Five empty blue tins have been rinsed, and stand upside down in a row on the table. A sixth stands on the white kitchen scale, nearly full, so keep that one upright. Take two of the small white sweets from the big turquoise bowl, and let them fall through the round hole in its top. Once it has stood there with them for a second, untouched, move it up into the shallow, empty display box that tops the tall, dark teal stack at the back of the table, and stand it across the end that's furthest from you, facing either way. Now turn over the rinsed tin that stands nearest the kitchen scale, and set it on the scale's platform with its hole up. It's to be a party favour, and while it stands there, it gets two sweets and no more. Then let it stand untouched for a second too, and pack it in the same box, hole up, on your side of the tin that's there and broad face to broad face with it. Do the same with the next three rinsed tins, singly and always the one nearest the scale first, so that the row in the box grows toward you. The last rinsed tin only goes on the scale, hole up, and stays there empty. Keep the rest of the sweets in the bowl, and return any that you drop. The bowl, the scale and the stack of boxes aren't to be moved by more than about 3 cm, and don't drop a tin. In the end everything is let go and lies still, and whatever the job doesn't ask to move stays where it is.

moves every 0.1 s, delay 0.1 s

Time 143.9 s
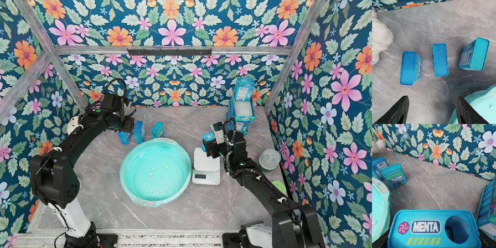C550 R527676377461543582590498544079 L432681398510585552598501480060

R519459504500511502490 L528510508495507502500
R524462504498512501490 L528510509495507502500
R528457507498513501504 L534510513495509502500
R523461506500511501500 L526511508495508502500
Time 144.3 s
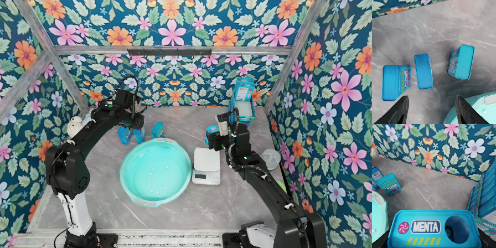C550 R531665379469543585594498535079 L442682403513586550596501473060

R525465507499511502490 L527514505494508502500
R528470507497511501490 L527516505494509502500
R534465511498513501490 L532517510495510502500
R526471509499510501504 L526516505495509502500
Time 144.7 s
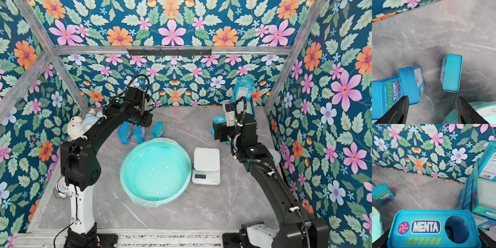C550 R538654382477543588597498526079 L451685408515587547594501466060

R527476510498510501500 L522519501494508502500
R531479513497511501490 L518519500494507502500
R537475518498513502490 L519520503495507501500
R529478513499510502490 L515518501495506501500
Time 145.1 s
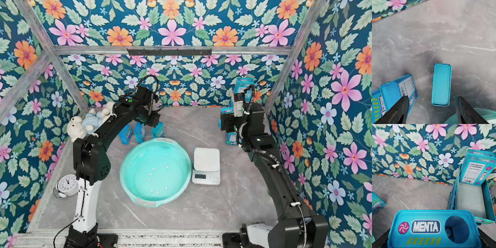C550 R546647387486544589599498517079 L458689411518588544592502460060

R529483514499510502504 L511518497496505501500
R531488517499510501500 L507515496496504501500
R536488523499512501490 L506513497497504501500
R529489517500510501490 L505514497497503501500
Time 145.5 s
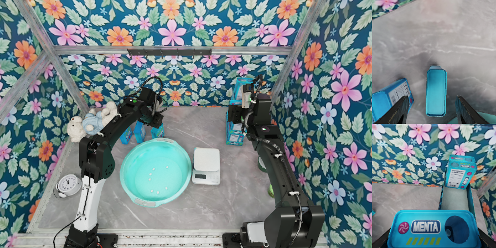C550 R555644394494545589600499507079 L461693412518589541590501457060

R524491514501509501490 L505512497497503500500
R520493512501508501504 L505509497498502500500
R521493514502508501500 L504507497
R521493514502507501490 L504507497
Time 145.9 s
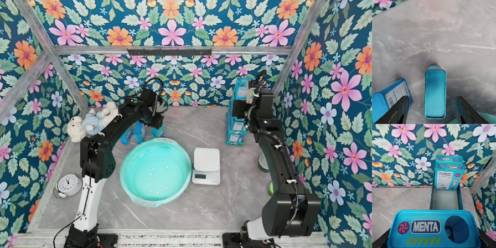C550 R561645399501547588600499500079 L461694412519590540590501456060

R519491511503507501490 L503508497
R516486510504506501490 L503508498
R513484509505505501504 L502507498
R512484509505505501500 L501506499
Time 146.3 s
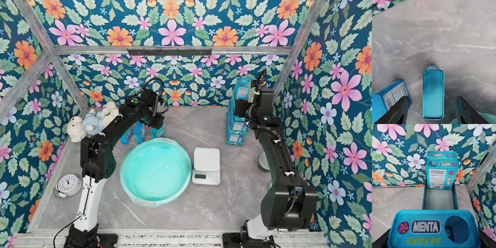C550 R565648402504549587600499496079 L462695412519590540590501456060

R513486509505505501490 L500504499
R513486509505505501490
R513486508505505501490
R511483507505504501504
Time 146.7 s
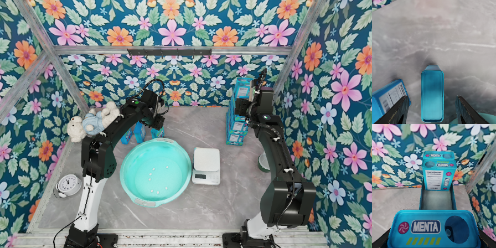C550 R566649404506549587600499493079 L462696411519590539589500455060

R509482505506503501500
R508482504505503501490
R507483503505503501490
R507484503505503500490
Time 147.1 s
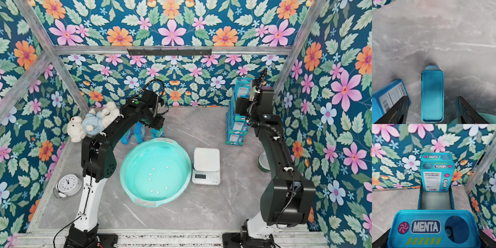C550 R567649404507549587600499493079 L462696411519590539589500455060

R507484503505503500504
R506485503504502500500
R505489502503502500490
R502494501
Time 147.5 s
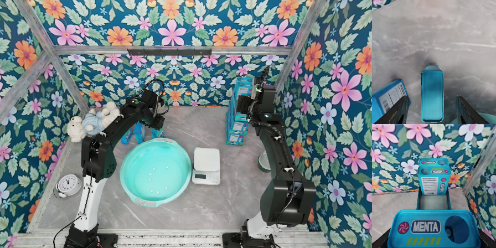C550 R568646405509546588600499491079 L462696411519590539589500455060

hold
R499503499499500500504
R499503499
R499503499499499500490
